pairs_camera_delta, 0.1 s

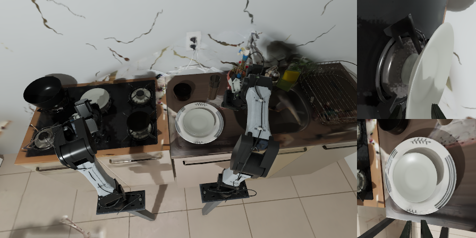R 203 -62 829, -34 17 92, 93 17 32, 12. L -451 -57 1018, -28 -38 88, -22 -87 -44, 32. Camera 902, -3 -53 -85

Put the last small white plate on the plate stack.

R: position x=+0 y=+0 z=+0 grip=-1 | L: position x=+0 y=+0 z=+0 grip=-5
